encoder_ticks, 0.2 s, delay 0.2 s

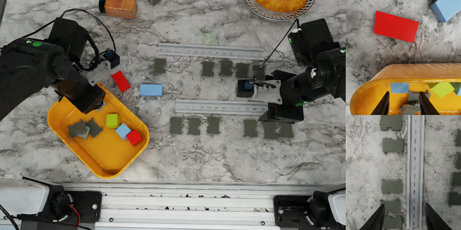R joints 15 81 53 -54 -22 -72, 228 -176 81, 1 39 -92, 100 -3 0, 54. L joints -13 86 55 -53 3 29, 256 232 59, 8 -8 -99, -68 -73 0, 40. Camera 7 -6 712, 30 6 -95, 2 -100 -5
2217,2969,2645,1434,1792,1232,54,1895,3031,2671,1446,2086,2375,40

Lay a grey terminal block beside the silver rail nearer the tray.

2217,2969,2645,1434,1793,1232,54,1863,2960,2703,1271,1984,2491,44
